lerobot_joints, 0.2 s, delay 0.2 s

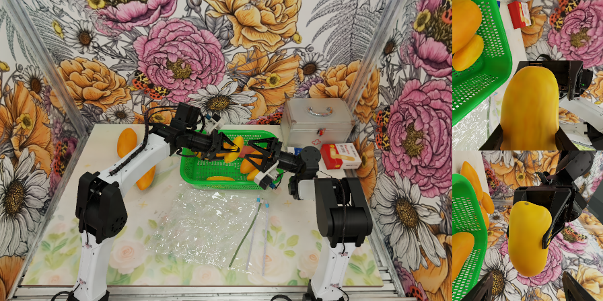R joints 2 112 55 73 -70 -77, 423 -140 229, 32 94 10, -9 -8 99, 75. L joints -29 125 117 -36 53 -41, 412 -80 234, -1 -91 -42, -22 -41 89, 43. Camera -136 -47 878, 65 -2 -76, -1 -100 1
{"right_j1.pos": 1.5, "right_j2.pos": 111.6, "right_j3.pos": 55.2, "right_j4.pos": 73.4, "right_j5.pos": -69.8, "right_j6.pos": -76.8, "right_grip.pos": 78, "left_j1.pos": -28.8, "left_j2.pos": 125.5, "left_j3.pos": 117.2, "left_j4.pos": -36.1, "left_j5.pos": 52.7, "left_j6.pos": -40.6, "left_grip.pos": 45}

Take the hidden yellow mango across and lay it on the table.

{"right_j1.pos": 5.7, "right_j2.pos": 111.5, "right_j3.pos": 58.2, "right_j4.pos": 67.3, "right_j5.pos": -65.1, "right_j6.pos": -80.5, "right_grip.pos": 78, "left_j1.pos": -28.8, "left_j2.pos": 125.8, "left_j3.pos": 117.7, "left_j4.pos": -36.7, "left_j5.pos": 52.3, "left_j6.pos": -40.5, "left_grip.pos": 0}
